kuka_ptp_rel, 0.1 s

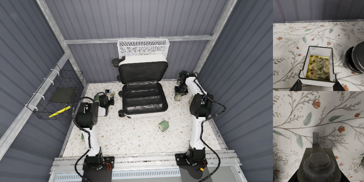R joints -3 133 123 -72 0 2, 482 -334 83, 13 -1 -99, -9 -100 0, 49. L joints -2 119 51 43 6 0, 515 276 45, 90 -13 -41, -12 -99 4, 46. Camera -124 49 873, 65 -1 -76, -4 -100 -2

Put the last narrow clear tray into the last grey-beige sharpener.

R: PTP_REL {A1 0.05, A2 -2.57, A3 -3.59, A4 0.94, A5 0.19, A6 1.65}
R: GRIP(37.6)
L: PTP_REL {A1 -0.64, A2 -3.13, A3 -2.15, A4 -0.65, A5 0.23, A6 -0.01}
L: GRIP(35.3)
